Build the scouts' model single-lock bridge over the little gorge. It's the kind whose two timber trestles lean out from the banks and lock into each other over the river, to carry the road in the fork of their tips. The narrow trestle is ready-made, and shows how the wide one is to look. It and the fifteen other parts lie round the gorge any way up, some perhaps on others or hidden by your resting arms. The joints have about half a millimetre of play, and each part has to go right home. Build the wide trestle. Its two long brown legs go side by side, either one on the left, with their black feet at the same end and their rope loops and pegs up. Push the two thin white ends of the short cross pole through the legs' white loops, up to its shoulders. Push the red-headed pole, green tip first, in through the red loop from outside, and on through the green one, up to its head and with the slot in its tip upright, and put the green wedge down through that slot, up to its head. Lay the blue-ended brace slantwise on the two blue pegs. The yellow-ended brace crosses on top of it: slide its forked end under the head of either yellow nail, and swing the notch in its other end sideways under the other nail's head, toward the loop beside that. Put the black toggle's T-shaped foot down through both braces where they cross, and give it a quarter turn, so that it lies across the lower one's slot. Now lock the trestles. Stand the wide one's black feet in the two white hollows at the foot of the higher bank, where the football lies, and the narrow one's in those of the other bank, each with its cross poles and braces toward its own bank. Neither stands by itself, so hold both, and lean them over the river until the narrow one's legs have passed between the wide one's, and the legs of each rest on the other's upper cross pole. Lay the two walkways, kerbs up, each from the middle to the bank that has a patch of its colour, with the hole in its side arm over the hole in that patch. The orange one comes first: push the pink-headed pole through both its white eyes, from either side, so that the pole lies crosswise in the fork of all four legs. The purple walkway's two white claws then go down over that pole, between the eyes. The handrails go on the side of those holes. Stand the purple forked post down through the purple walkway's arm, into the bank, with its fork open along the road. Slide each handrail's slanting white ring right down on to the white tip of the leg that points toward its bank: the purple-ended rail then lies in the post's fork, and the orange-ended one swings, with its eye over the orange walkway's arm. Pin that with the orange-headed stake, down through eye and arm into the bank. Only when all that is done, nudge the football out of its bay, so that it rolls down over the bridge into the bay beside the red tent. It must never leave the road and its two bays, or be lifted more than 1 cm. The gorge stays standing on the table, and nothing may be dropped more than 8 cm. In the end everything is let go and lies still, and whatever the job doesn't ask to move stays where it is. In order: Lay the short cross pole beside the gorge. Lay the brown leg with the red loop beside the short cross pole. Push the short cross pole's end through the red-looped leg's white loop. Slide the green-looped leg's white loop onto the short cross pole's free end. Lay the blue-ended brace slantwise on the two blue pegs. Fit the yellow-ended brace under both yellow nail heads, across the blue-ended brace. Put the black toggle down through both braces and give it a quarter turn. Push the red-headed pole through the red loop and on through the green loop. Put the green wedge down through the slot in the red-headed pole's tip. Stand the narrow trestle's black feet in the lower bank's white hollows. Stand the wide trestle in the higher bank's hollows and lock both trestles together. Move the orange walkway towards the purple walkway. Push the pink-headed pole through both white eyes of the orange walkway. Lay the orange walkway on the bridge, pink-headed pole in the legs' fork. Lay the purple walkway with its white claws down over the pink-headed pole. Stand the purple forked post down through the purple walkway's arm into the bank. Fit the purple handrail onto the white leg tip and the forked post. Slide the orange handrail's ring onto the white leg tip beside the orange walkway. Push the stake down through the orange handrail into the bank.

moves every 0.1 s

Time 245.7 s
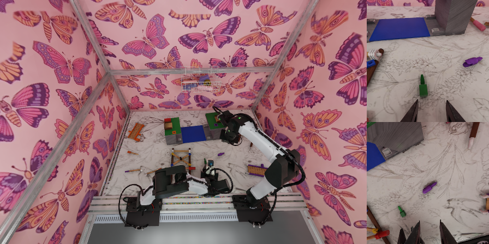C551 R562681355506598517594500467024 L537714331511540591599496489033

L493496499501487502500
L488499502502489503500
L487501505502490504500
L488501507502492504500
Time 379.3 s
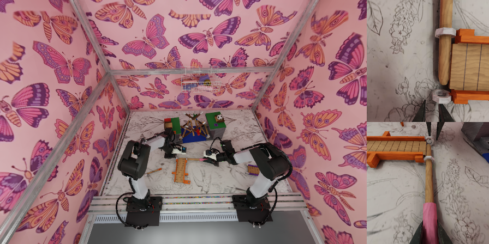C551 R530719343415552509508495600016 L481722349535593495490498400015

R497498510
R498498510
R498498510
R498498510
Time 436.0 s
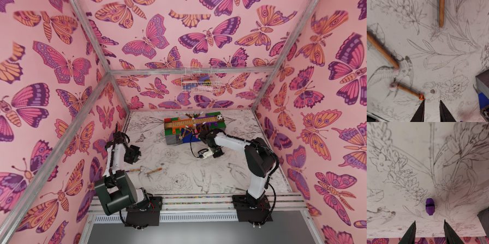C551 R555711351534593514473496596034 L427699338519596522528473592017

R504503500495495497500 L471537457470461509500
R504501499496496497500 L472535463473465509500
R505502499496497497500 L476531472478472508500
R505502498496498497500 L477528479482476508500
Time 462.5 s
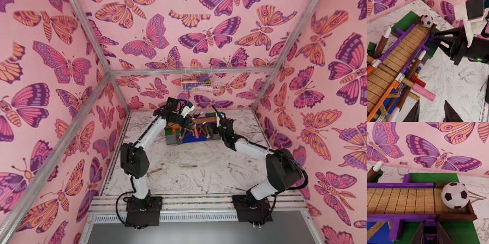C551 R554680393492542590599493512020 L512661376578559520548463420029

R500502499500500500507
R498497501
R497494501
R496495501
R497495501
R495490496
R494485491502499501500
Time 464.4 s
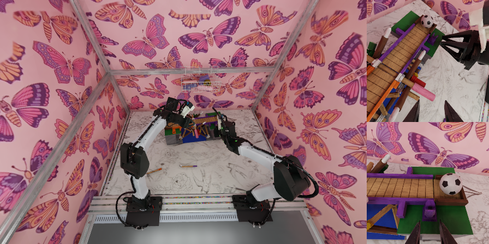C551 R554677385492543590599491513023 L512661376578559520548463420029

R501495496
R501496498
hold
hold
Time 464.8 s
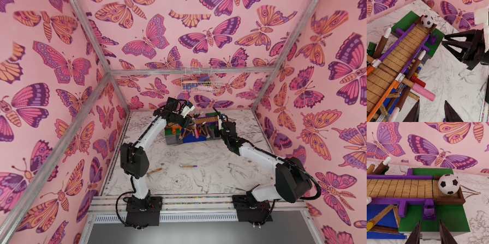C551 R554675385492542590599492512023 L512661376578559520548463420029

hold
hold
hold
R492496488498495497500
R483491476496489494500
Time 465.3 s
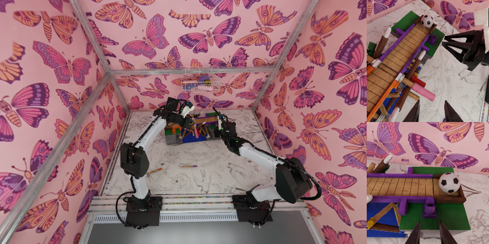C551 R553675383491543590599492514023 L512661376578559520548463420029

R474498459491480487500
R470508450487473482500
R469524445482468477500
R469535443480465475500
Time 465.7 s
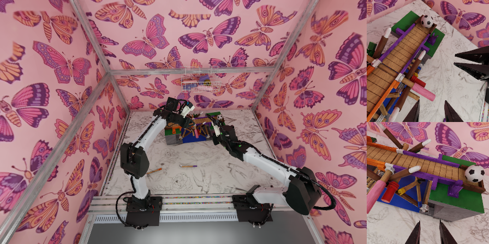C551 R544676368477555581590481538023 L512661376578559520548463420029

R469543444478463474504
R469545444478462474500
R468541446479460476500
R467538448479459478500
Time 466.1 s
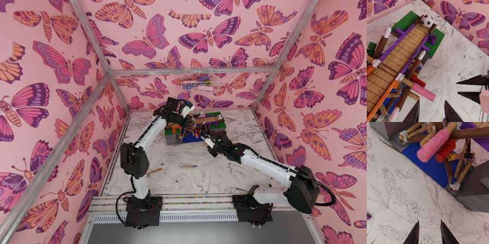C551 R536688352469576557565473571026 L512661376578559520548463420029

R465538450479459481500
R463537451479458482500
R458538455479459485500
R454538459479460487500
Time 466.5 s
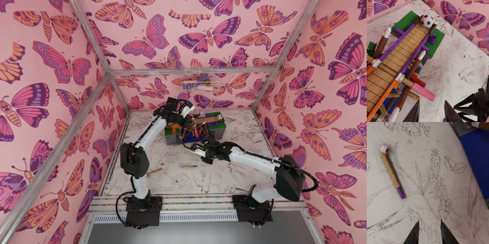C551 R524700339467590528528481594026 L512661376578559520548463420029

R455535468482467490500
R458531475485472493500
R466523483489479496500
R472518488491485497500
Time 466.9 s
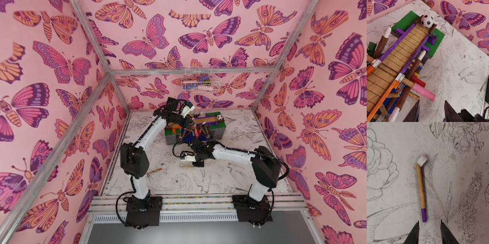C551 R511709334470595510503491600026 L512661376578559520548463420029

R483511491493490499500
R491507492494493499500
R498505492495495499500
R498504493495495499500
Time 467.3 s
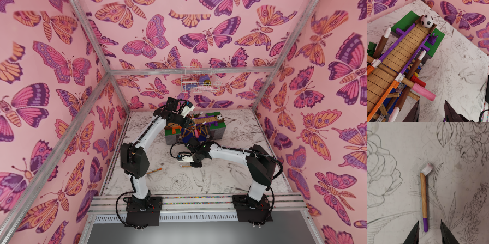C551 R508710334469595507500492600026 L512661376578559520548463420029

R498504493495496499500
R498504494495496499500
R499504495496497499500
R500504496497498499500
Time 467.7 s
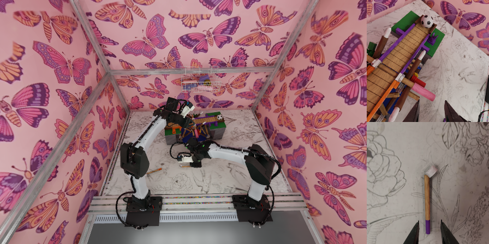C551 R508711333470595504497495600026 L512661376578559520548463420029

R501502497
hold
hold
R500508500
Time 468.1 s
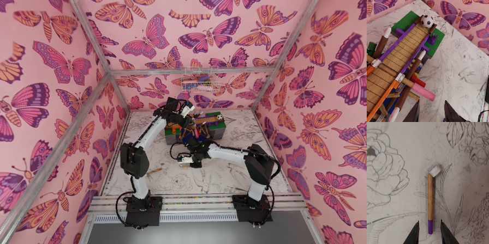C551 R508711332470595502496497600026 L512661376578559520548463420029

R501515499500500499500
R501517499
R501519498
R500519498
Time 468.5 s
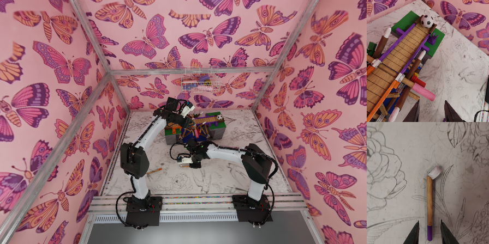C551 R507714332470595502496497600026 L512661376578559520548463420029

R499517498
R499516498
R500513497
R500512498500500500500
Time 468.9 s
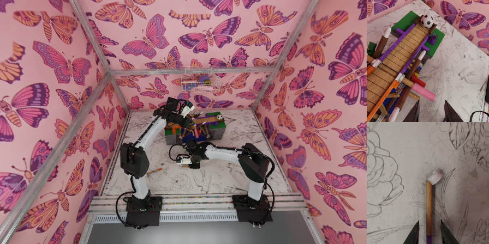C551 R506717333470595502495497600026 L512661376578559520548463420029

R499512499
R498512499500500501500
R500511499
R501508498
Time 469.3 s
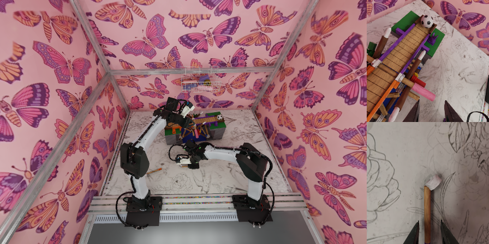C551 R504718333469595502495496600026 L512661376578559520548463420029

R502507497
R504507497
R504507497
R504507497
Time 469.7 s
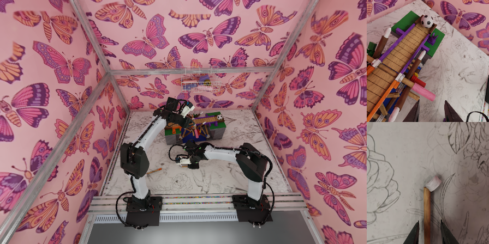C551 R504719333468595502495496600026 L512661376578559520548463420029

R504506497
R502503499
hold
hold
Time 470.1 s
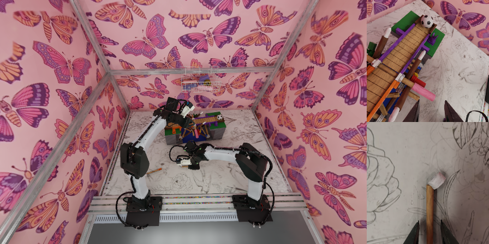C551 R505720333469595502495497600026 L512661376578559520548463420029

R500500500501501500473
R500500500501501499473
R500500500500501499489
R501500500500500499493
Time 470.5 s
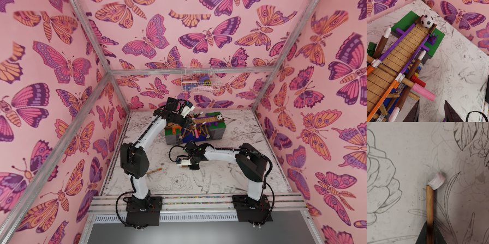C551 R505720332468595502495496600007 L512661376578559520548463420029

R501499501500501499493
R501500501500501499493
R500491502501501500493
R498481503502501501493
R498473503
R497465503
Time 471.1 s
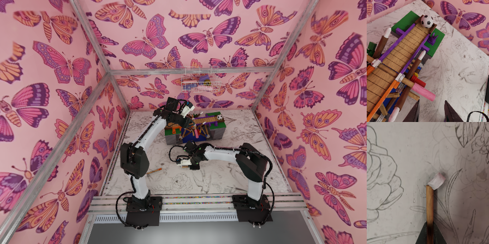C551 R506719332471596501495497600007 L512661376578559520548463420029

R497462503502500502493
R498462502501500502493
R499470501
R500478500
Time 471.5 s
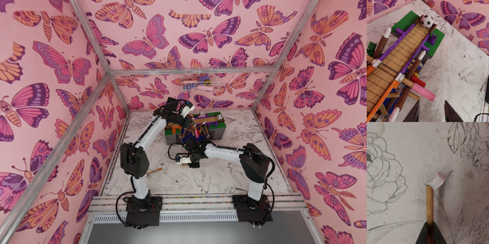C551 R505713332471596501495498600007 L512661376578559520548463420029

R500483501
R498483502502500503493
R496483503503500504493
R495482504503500504493
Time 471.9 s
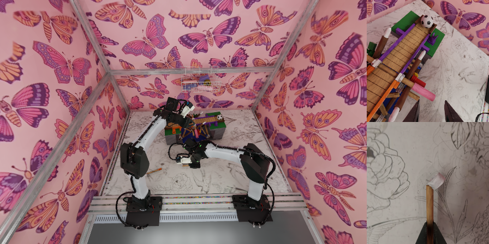C551 R506712331472596500495498600007 L512661376578559520548463420029

R495484504503500504493
R496489503502500503493
R498496502
hold
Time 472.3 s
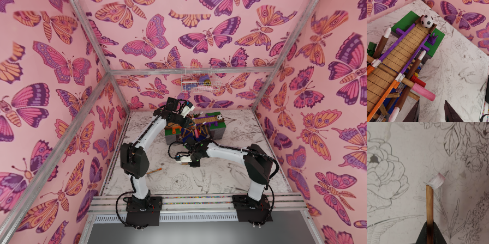C551 R505709332469595502495496600007 L512661376578559520548463420029

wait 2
R510489503502501502493
R520477505504501504493
R531462515512500509493
R539455524519498513493
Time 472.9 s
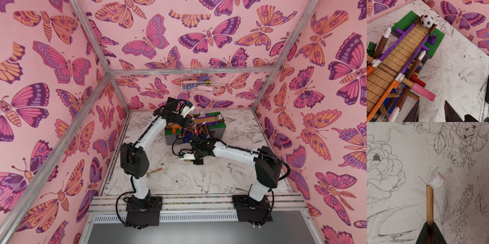C551 R510699335462592509497489599007 L512661376578559520548463420029

R540460539528497515493
R535465552535495517493
R530471560540496514493
R527471565544496512493
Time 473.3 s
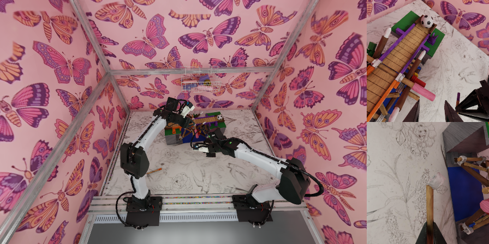C551 R525688349449578537502459591007 L512661376578559520548463420029

R523468562546496509493
R524465559547498507493
R520465550542499504493
R518465542538499502493
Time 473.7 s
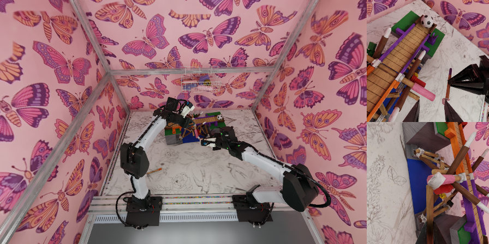C551 R534682365446556562505428570007 L512661376578559520548463420029

R516470536534500501493
R518476532531501499493
R518478526528502499493
R517477524526502499493
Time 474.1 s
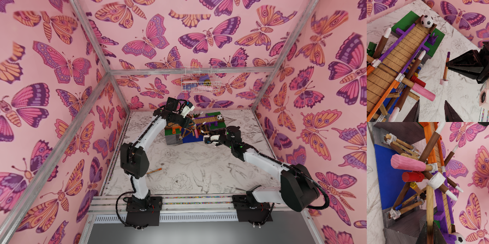C551 R541677374448539576505413549007 L512661376578559520548463420029

R515479521524503499493
R514481518522503498493
R513486516520503498493
R514489516518504497493
